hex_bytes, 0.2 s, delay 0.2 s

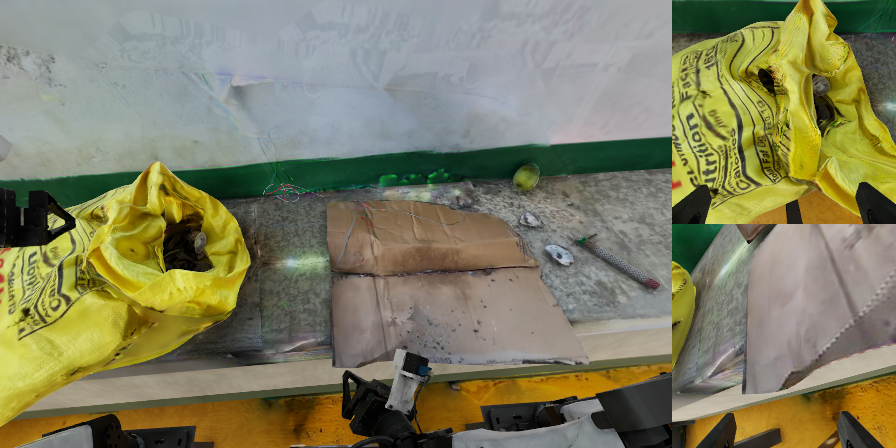R 36 660 89, -38 59 72, 76 64 -13, 65. L -419 375 245, -2 88 48, 100 -1 6, 95. Camera 692, -1 84 54, 100 2 0

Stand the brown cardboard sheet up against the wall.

7EE82B8178008008004C7800800800800800800000
